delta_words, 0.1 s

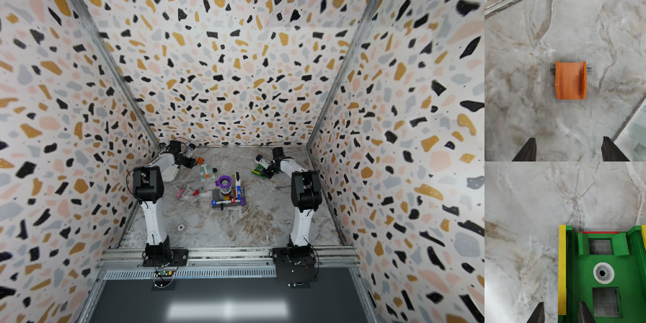R 141 830 593, -42 85 32, 61 0 79, 29. L -330 837 684, 28 82 51, 88 0 -48, 56. Camera 898, 1 77 64, 100 -1 0

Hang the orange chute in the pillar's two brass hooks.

R right 0 tipaway 0 open 1 L right 7 down 9 away 10 tipaway 1 cw 1 close 1
